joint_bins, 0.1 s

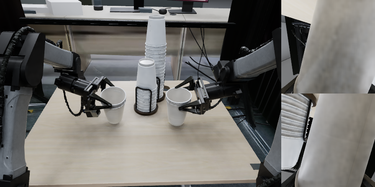R joints 2 104 62 -33 -75 89, 331 -136 140, 4 97 -25, -96 -4 -28, 87. L joints -8 125 91 -82 76 -66, 331 96 142, -25 -94 -22, 97 -25 -2, 88. Camera -235 23 533, 83 -3 -55, -3 -100 1

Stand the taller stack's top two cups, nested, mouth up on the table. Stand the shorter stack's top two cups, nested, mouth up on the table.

128 130 128 128 128 128 232 128 130 128 127 128 130 232
